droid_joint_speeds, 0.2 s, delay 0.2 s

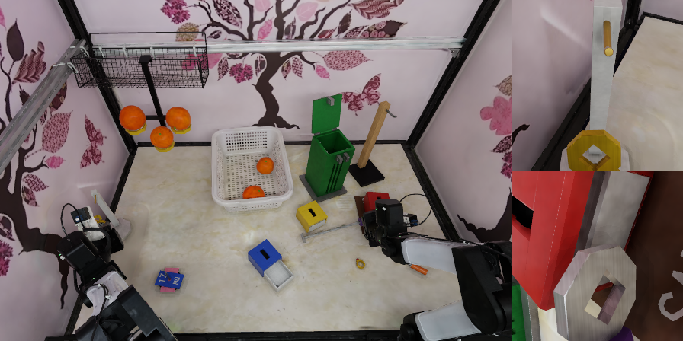R joints 7 84 27 14 9 83, 349 -284 51, 73 -6 -68, -68 -22 -70, 24. L joints 46 66 21 21 22 6, 281 502 149, 86 35 -37, 39 -92 4, 31. Camera -139 77 873, 65 -1 -76, -2 -100 -1

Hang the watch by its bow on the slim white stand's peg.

[0.00, 0.00, 0.00, 0.00, 0.00, 0.00, 1.00, 0.01, 0.02, -0.01, 0.05, 0.01, 0.00, 0.71]
